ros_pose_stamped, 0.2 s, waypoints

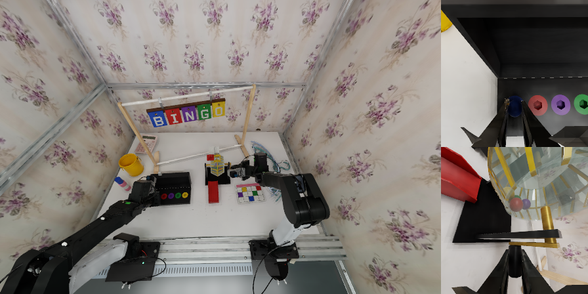R 382 -148 81, 49 72 -50, 68 5 73, 18. L 241 277 33, 54 3 -84, 4 -100 0, 21. Camera -56 -60 791, 64 -2 -77, -2 -100 1
right_pose: {position: {x: 0.3820, y: -0.1483, z: 0.0810}, orientation: {x: 0.474, y: 0.723, z: 0.502, w: 0.008}}
right_gripper: {position: 0.0176}
left_pose: {position: {x: 0.2414, y: 0.2768, z: 0.0328}, orientation: {x: -0.958, y: -0.021, z: -0.284, w: 0.007}}
left_gripper: {position: 0.0208}

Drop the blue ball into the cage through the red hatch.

right_gripper: {position: 0.0125}
left_pose: {position: {x: 0.2387, y: 0.2757, z: 0.0627}, orientation: {x: -0.959, y: -0.020, z: -0.283, w: 0.008}}
left_gripper: {position: 0.0163}
